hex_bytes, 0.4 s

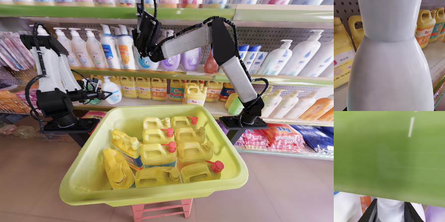R -123 -15 659, -12 -20 97, 99 0 12, 35. L -455 347 680, 63 19 75, 77 1 -64, 62. Camera 495, 1 61 79, 100 -2 0

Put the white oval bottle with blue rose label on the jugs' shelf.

820806807807816848FFF7CF6057F289D8437D5C7C
